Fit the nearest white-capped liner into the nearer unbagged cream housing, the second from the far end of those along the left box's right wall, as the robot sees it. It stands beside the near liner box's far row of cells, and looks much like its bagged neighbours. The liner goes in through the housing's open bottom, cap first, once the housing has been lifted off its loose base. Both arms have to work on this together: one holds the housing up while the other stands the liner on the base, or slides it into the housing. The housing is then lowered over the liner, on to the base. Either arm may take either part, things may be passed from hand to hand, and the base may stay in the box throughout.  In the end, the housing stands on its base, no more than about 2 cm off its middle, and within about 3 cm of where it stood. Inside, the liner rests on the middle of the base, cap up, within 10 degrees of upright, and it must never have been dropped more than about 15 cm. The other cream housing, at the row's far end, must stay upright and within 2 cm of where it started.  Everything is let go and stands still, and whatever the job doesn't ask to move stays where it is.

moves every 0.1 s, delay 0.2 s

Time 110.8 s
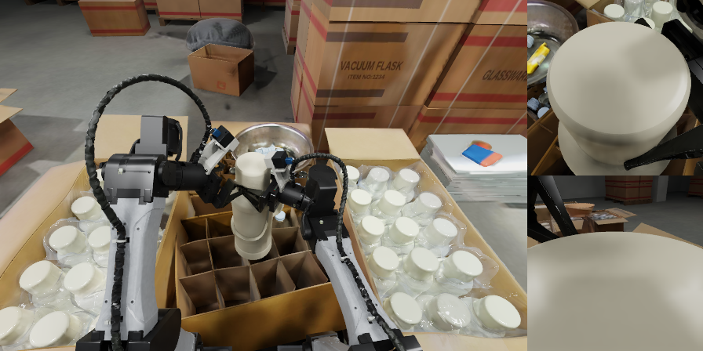C545 R491610354410501544544502590087 L483603345565557551563498423092

R475502485500492500490 L499502501
R479502486499493500490 L499503501
R483503488499494500490 L499503501
R488503492499496500490 L499502501
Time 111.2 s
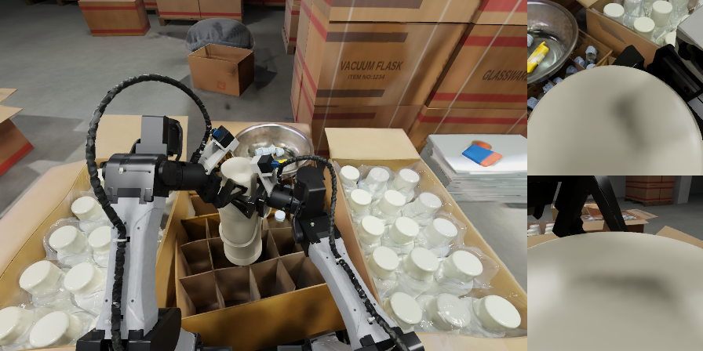C545 R481609348406501534534501594087 L483604345565557551563497423092

R492503495 L498502501
R496503498 L498502501
R498503500 L498502501
R499503501 L499502501
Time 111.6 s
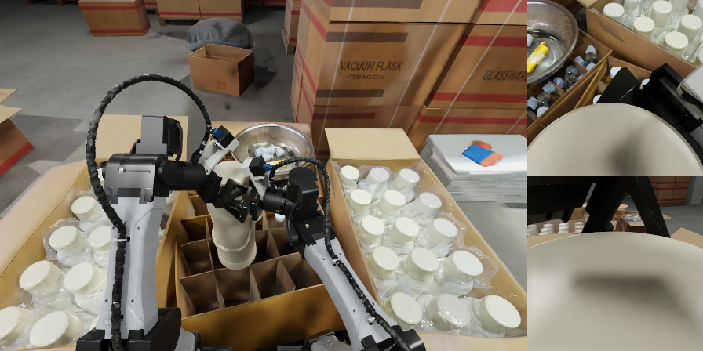C545 R477609345404501529529501596087 L483604345565557551563497423092

R500503501 L499502501
R500503501 L499502501
R500503501 L499501501
R500503501 L499502501
R500503501 L499502501
R500503501
R500503501
R500503501
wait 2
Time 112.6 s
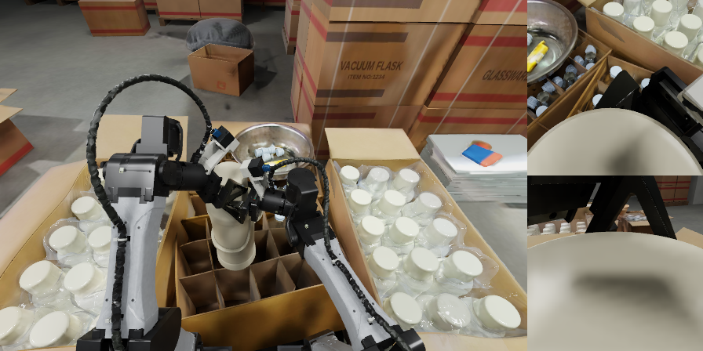C545 R477610344404501528528502596087 L483604345565557550563497423092

hold
hold
hold
hold
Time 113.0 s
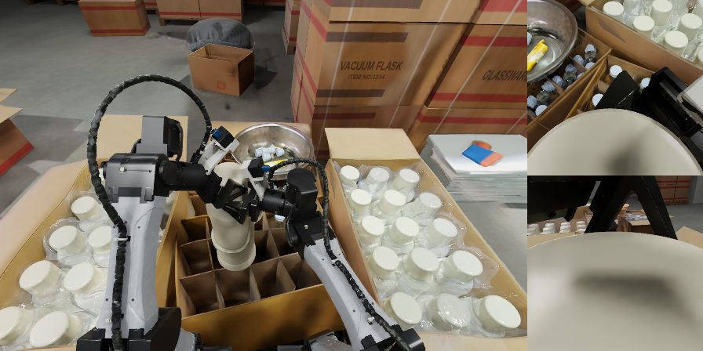C545 R477610344404501528528502596087 L483604345565557550563496423092

hold
L500500500500500500460
L500500500500500500460
L501499499500501500460
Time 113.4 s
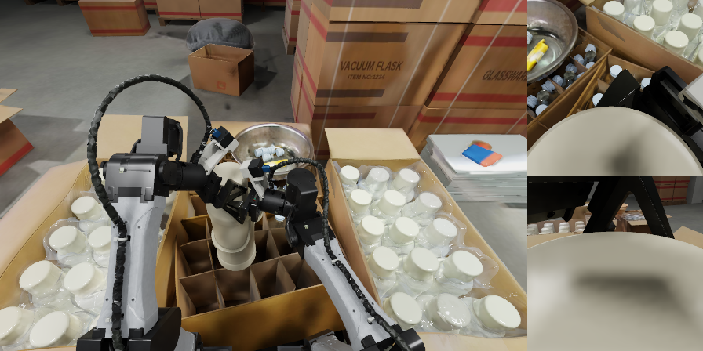C545 R477610344404501529529502596087 L483604345564558550564496423092

L501499499500501500460
L501499499500501500460
hold
hold
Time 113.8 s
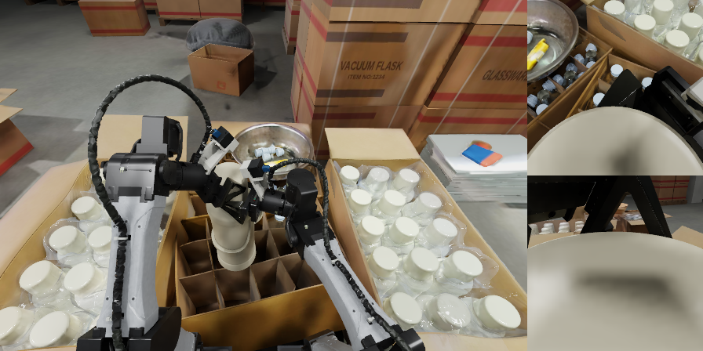C545 R477610344404501529529502596087 L483605346564558550564496423085

hold
L500498499
L500499499
L500498499
L500499499
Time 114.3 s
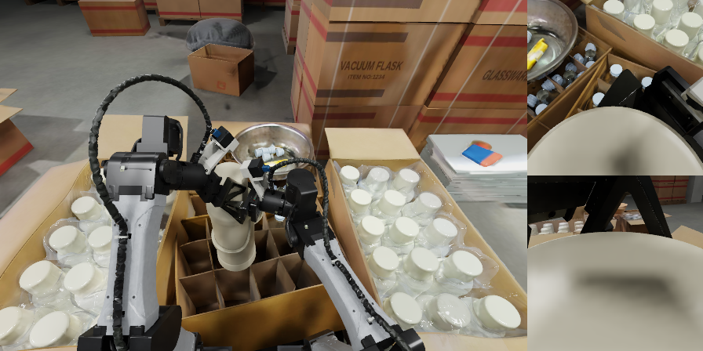C545 R477610345404501529529502596087 L483605346564558550563496423085

L500498499
L500499499
L500498498
L500498499
L500498499
L500498498
R501501500500499500514 L501495498502500499490
R503502500499499500507 L502492498504501499490
R510504497498499500506 L503488499506501498490
R515510495495499499500 L504482501509502497490
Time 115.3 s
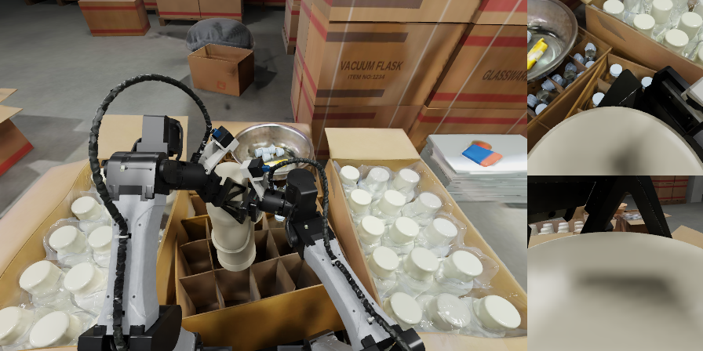C545 R477610344404500529529501596090 L483605346564558550563496423085

R526515494493500499500 L502480503510500497490
R531520493491500499500 L499479505510499498490
R535522491491499502500 L490475510511494498490
R534522489491497504500 L483470514512489499490
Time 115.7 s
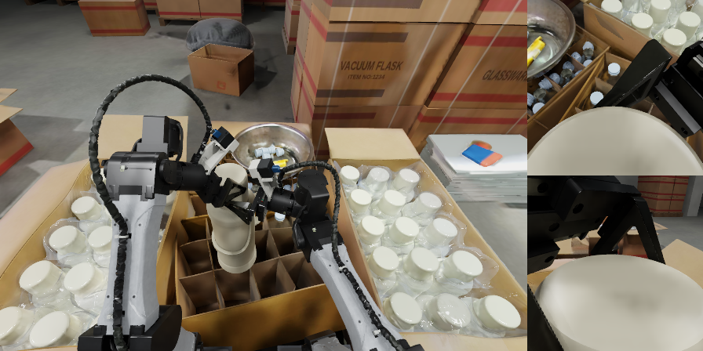C545 R483605342405497530530495595092 L483605345565558549563495423085

R529521491491496506500 L469465518513483499490
R523516492492495508500 L458461521514479499490
R515512494493496507500 L451459521516476498490
R511509496494497506500 L450459519517475499490
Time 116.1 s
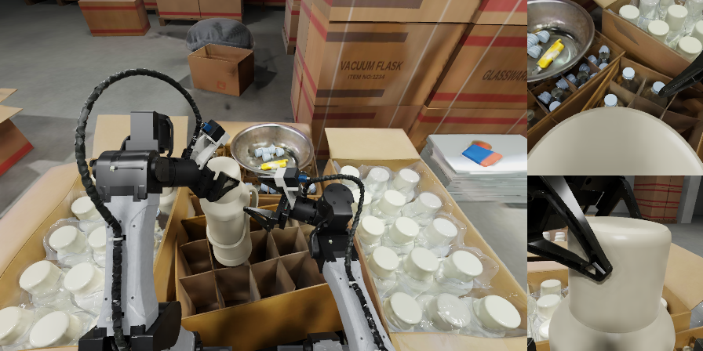C545 R494607339405493531531494595092 L479601347561557556569497428085

R506509499493498504500 L453458517518475499490
R504512503491498502500 L454452514521476500490
R503516506489499502500 L455445513524475500490
R503518509487500501500 L455440512526475501490
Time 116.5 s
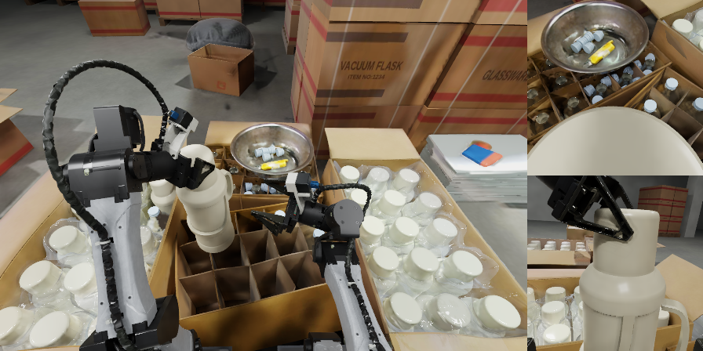C545 R498605335405486527528491596092 L461596354543553574587499450085

R503520511486501501500 L450438513527475502490
R503521512486501501500 L442439513527474503490
R503521512486501501500 L430445512526477503490
R503521512486501501500 L423450511525481504490
